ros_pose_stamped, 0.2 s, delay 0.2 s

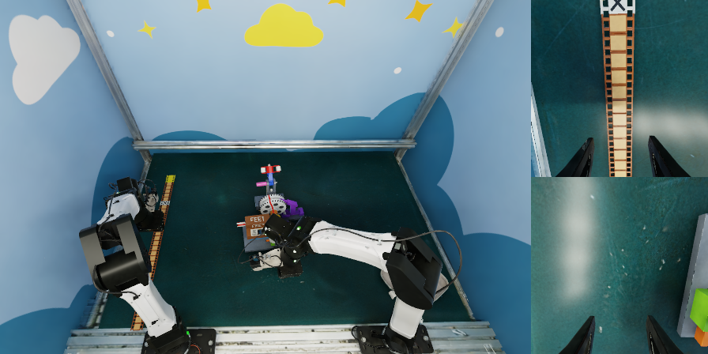R 194 9 68, -2 19 -98, 99 14 1, 50. L 351 449 53, 21 1 -98, 2 -100 -1, 52. Camera -112 78 906, 63 -3 -78, -2 -100 2
right_pose: {position: {x: 0.1935, y: 0.0085, z: 0.0675}, orientation: {x: -0.652, y: -0.752, z: -0.066, w: 0.071}}
right_gripper: {position: 0.0502}
left_pose: {position: {x: 0.3512, y: 0.4489, z: 0.0531}, orientation: {x: -0.994, y: -0.008, z: -0.105, w: 0.006}}
left_gripper: {position: 0.0516}

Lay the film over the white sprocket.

right_pose: {position: {x: 0.1935, y: 0.0085, z: 0.0675}, orientation: {x: -0.651, y: -0.753, z: -0.065, w: 0.072}}
right_gripper: {position: 0.0504}
left_pose: {position: {x: 0.3570, y: 0.4518, z: 0.0346}, orientation: {x: -0.993, y: -0.008, z: -0.117, w: 0.009}}
left_gripper: {position: 0.0505}
